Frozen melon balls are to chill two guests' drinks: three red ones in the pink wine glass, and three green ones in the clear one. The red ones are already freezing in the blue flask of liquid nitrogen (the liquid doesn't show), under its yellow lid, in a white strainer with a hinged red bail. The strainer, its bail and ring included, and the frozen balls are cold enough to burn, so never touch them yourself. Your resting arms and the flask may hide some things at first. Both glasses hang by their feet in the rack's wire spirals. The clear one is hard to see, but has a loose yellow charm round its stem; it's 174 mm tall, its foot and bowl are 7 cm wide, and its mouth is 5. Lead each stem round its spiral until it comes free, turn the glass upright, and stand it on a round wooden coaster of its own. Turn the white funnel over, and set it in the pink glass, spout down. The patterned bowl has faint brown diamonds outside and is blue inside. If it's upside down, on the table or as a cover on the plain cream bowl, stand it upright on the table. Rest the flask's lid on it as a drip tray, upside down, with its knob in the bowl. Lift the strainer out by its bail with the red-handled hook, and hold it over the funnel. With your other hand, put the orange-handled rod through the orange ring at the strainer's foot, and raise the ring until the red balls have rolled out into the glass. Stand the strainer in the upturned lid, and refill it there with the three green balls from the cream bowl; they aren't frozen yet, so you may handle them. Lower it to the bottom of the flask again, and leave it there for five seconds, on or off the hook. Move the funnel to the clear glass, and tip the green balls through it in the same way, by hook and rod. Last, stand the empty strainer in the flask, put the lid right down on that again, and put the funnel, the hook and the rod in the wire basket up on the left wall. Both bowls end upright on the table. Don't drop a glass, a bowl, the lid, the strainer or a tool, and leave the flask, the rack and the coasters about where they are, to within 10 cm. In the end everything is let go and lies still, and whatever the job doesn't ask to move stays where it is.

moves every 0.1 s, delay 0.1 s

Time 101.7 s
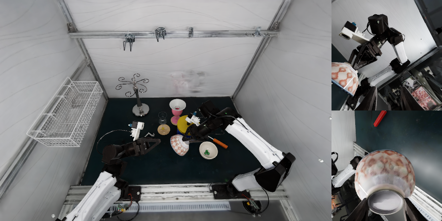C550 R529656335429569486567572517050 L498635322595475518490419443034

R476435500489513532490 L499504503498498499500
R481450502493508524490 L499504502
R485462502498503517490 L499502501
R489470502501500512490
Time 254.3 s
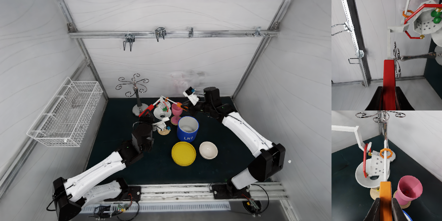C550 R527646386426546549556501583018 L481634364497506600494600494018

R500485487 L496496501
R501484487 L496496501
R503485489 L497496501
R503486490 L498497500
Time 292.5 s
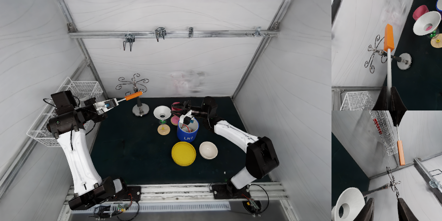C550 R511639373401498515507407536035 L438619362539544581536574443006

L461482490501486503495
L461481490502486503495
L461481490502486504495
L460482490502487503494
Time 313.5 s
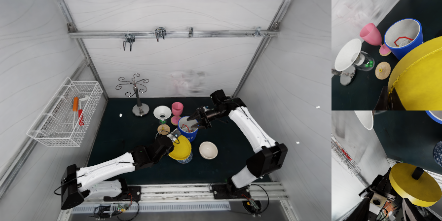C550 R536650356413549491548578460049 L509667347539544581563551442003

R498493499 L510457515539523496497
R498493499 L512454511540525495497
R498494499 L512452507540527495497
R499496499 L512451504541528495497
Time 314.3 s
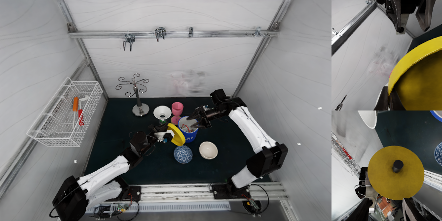C550 R535649356413548491548579461049 L508649358572492569544582464003

L509467487534525498497
L507475484525519498497
L505481484518513498497
L503485487512508497497
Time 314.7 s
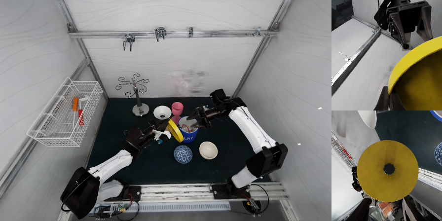C550 R535649356413548491548579461049 L510643357583478551539589475003

L501490492508505498497
L500495497505503498497
L500498499503502499497
hold
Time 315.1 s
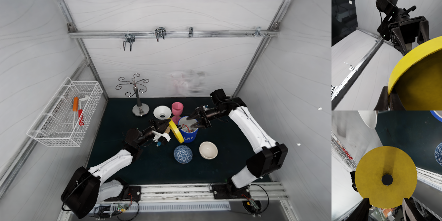C550 R535648356413548491548579461049 L511641355585474546539590479003

hold
hold
L499502501
L499503501
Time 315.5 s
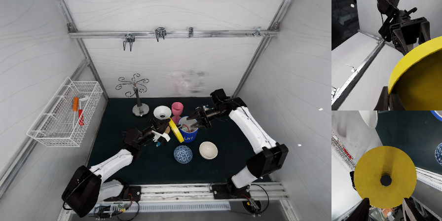C550 R535648356413548491548579461049 L511640355585472545540590480003

L500503501
L500503501
L500503501
R489505496502500502500 L500503501
R478509493503500503500 L500503501
R481508494503500503500 L500503501
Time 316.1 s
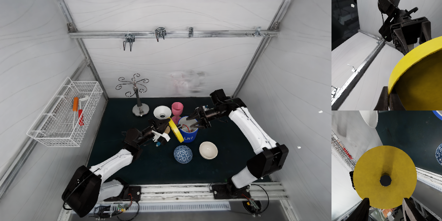C550 R532650353412547490547580462049 L511640355585472545540590480003

R489503502503501502500 L500503501
R498501510503503501500 L500503501
R500504509501503499500 L500503501
R502505507 L500503500
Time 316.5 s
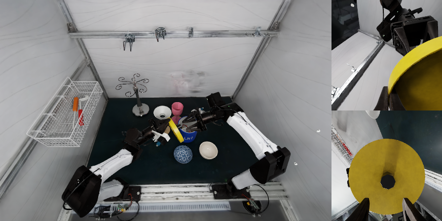C550 R529649352411545490545582465049 L511640355585473545539590480003

R502505506
R499507505
R495509503
R489510502
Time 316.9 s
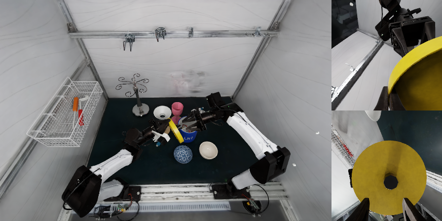C550 R529650353411545492545582464049 L511641355585474546539590479003

R485510502
R481510500
R483509502
R486508503
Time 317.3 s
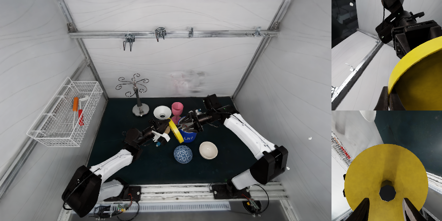C550 R524654352412546491546581463049 L511641355585474546539590479003

R489506504
R490507504
R491508504500500499500
R492507503
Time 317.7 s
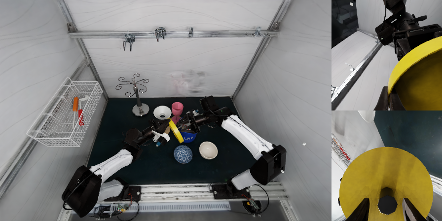C550 R521655353411546492545581463049 L511641355585474546539590479003

R495503502
R497501501501500499500
R497502501501500499491
R497502501501500499491
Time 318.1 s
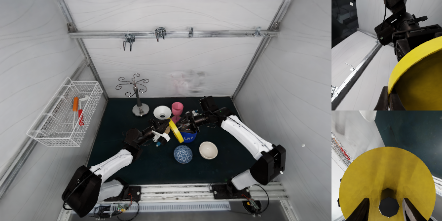C550 R521655353411546492545581464046 L511641355585474546539590479003

R497502501501500500482
R498502501500500500482
R498502501500500499482
R498500501501500500483
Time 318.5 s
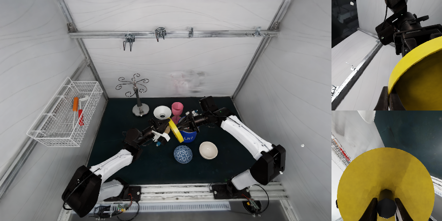C550 R521656353412546492546581463024 L510641356584473547540589479003

R498499500501500500484
R498499500501500500491
R498499500501500500491
R498499500501500500491
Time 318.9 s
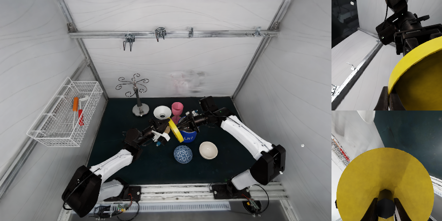C550 R521656353412546492545581463023 L510641356584473547540589480003

R498499500
hold
hold
hold
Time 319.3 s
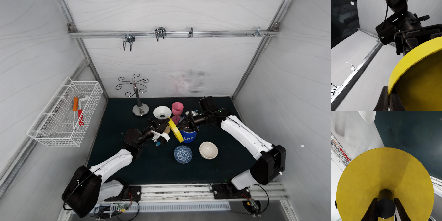C550 R520655353412546493545581463023 L510641356584473547540589480003

L501500500500500500519
L501500500500500500519
L501500500500500500515
hold
R501498499
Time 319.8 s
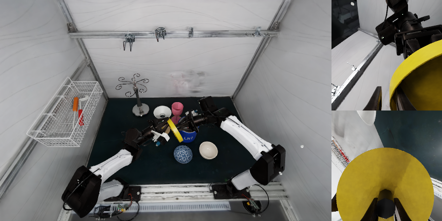C550 R520656353412547494546581464023 L510641356584473546540589480021

R500498499
R500498499 L501501500500500500507
R500498499 L501501500500500500507
R500498499
R500498499
R500498499
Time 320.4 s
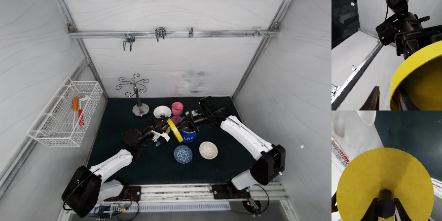C550 R520656353412547494546581464023 L510640356584473546540589480027

R500498499
L492505495
L484509490499501501500
L471517487497499504500
L461519487496496507500
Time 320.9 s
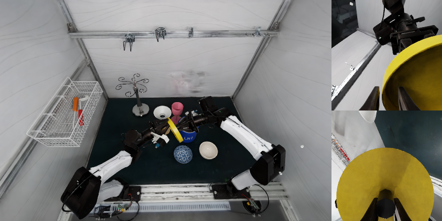C550 R520655353411546492545581464023 L507644353585474545538590479027

R503500503505498495490 L464517501493490515500
R506500505509496491490 L473517513490486523500
R509501509516493484490 L486526524485485529500
R514508510521491477490 L491535529482484533500
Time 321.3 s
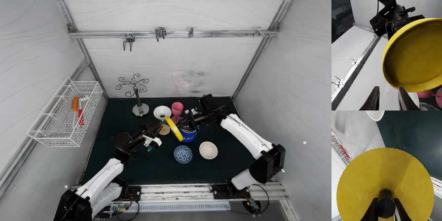C550 R520651354413549493549583473023 L498643353583487554528594480027

R518515511523489472490 L490547531479481535500
R522520510524489469490 L488553531478480537500
R526526513524488468490 L484549529479480537500
R529529516524488467490 L480543528481479536500
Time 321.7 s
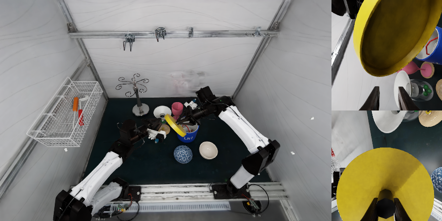C550 R522650358424564498564576497023 L498652361574519565505594467027

R532533522525488466490 L477538526482479535500
R534536526526488466490 L476535524483479535500
R537540532526489466490 L476529520486481531500
R539540539527489467490 L476523516488483526500
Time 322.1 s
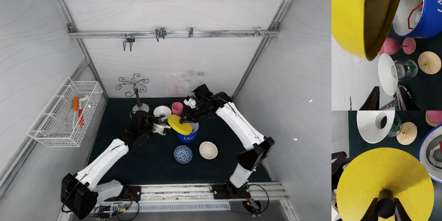C550 R529657364445583510582551526023 L495662370547554570481583448027

R539542544528489467490 L478515508492488518500
R539545547528489467490 L482507503496492511500
R535541544525490470490 L487501500499496506500
R532532541523492474490 L492497500500498503500
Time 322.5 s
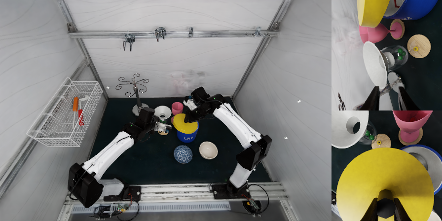C550 R537668373465591525586520546023 L491667372532565569474576441027

R524519532517495482490 L494495501
R519511523512499488490 L496494501
R515506516508501492490 L496494501
R513506510505502493490 L497495501
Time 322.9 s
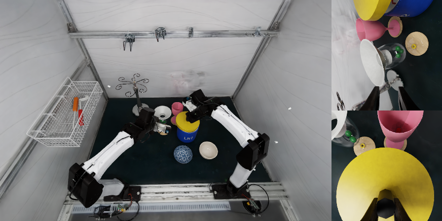C550 R540671380472590534584506554023 L491667372531565569473576440027

R513506507503503494490 L498496501
R513506506502504495490 L499497500
R511505505501503496490 L499497500
R508502503501502497490 L499498500
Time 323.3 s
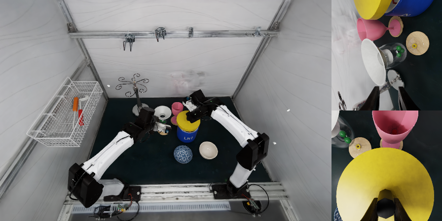C550 R541672381475590536585502553023 L491666372531565569472576441027

R504500502 L499498500
hold
hold
hold
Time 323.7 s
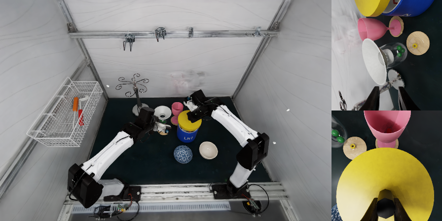C550 R543672382478590537585500552023 L490666372531565569473576441027

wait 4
R501505496502500502490 L501505511
R503511493505500504490 L501510521500499499500
R504513490508500506490 L502510520
R503506494511500508490 L505508514
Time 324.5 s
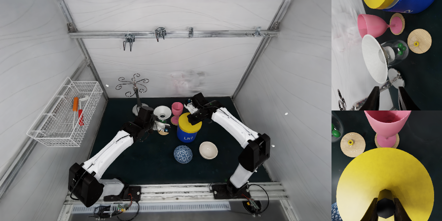C550 R545678379478591536585500552023 L489667374529565570474576440027

R498494503512500508490 L506503506
R496488509510500506490 L506500504
R494488510507500505490 L505501503
R496491507504500503490 L505502503
